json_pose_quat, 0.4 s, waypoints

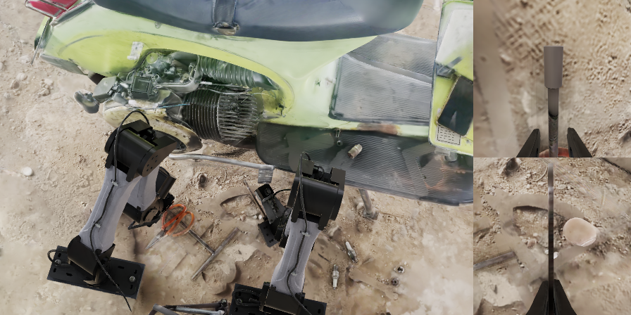R 237 -149 75, 35 43 -83, 68 -73 -9, 7. L 236 146 18, 33 -1 -94, 82 -49 29, 30. Camera -155 -150 1559, 34 7 -94, 21 -98 0
{"right": {"position": [0.237, -0.149, 0.075], "rotation": [0.144, -0.896, -0.337, -0.252], "gripper": 0.007}, "left": {"position": [0.236, 0.146, 0.018], "rotation": [0.087, 0.851, 0.497, 0.144], "gripper": 0.030}}

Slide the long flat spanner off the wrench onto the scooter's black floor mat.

{"right": {"position": [0.197, -0.236, 0.134], "rotation": [0.168, -0.941, -0.089, -0.278], "gripper": 0.000}, "left": {"position": [0.217, 0.147, 0.058], "rotation": [0.097, 0.878, 0.448, 0.138]}}
